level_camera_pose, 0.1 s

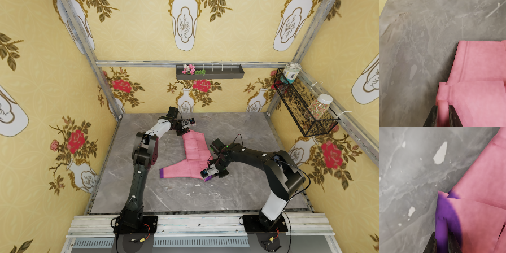R 127 847 352, -32 94 -13, -47 -4 88, 12. L -13 828 664, 63 72 30, 20 22 -96, 12. Camera 877, 0 77 64, 100 0 0
R532712338468594487453496588012 L497707416563572530520522404012

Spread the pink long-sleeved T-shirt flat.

R533712334471594483452501588000 L496708423562568538522532408000
